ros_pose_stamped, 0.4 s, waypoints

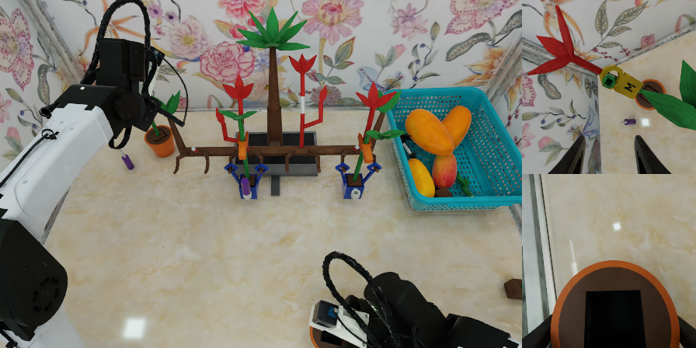R 118 -94 47, 12 62 -78, 97 -24 -3, 76. L 520 320 251, 71 39 -59, -8 -78 -62, 47. Camera -2 -1 710, 59 7 -80, 4 -100 -5
right_pose: {position: {x: 0.1178, y: -0.0940, z: 0.0466}, orientation: {x: -0.744, y: -0.578, z: -0.252, w: 0.219}}
right_gripper: {position: 0.0757}
left_pose: {position: {x: 0.5198, y: 0.3200, z: 0.2509}, orientation: {x: -0.876, y: 0.163, z: -0.351, w: 0.287}}
left_gripper: {position: 0.0468}

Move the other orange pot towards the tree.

right_pose: {position: {x: 0.1659, y: -0.0102, z: 0.1082}, orientation: {x: -0.723, y: -0.613, z: -0.214, w: 0.237}}
right_gripper: {position: 0.0709}
left_pose: {position: {x: 0.5198, y: 0.3200, z: 0.2509}, orientation: {x: -0.877, y: 0.163, z: -0.350, w: 0.287}}
left_gripper: {position: 0.0479}
